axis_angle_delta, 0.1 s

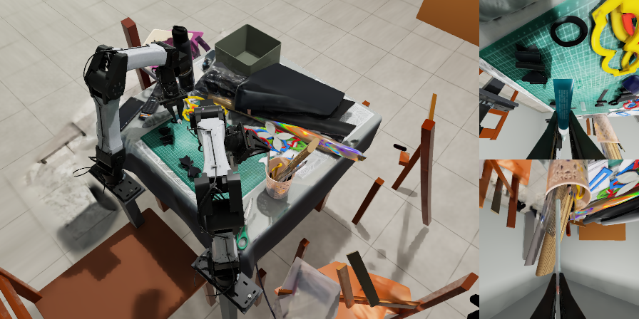R 286 -157 262, 67 -57 -46, 64 77 -3, 6. L 295 245 91, -18 -34 -92, 90 -44 -1, 17. Camera -228 -502 1060, 44 38 -81, 66 -75 0

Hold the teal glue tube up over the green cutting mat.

right position: 1.5 -1.5 -2.4; rotation: 0.13 0.97 -0.22 0.6; gripper: 0.3
left position: 0.0 0.0 0.0; rotation: 0.22 -0.31 -0.93 0.1; gripper: 1.4
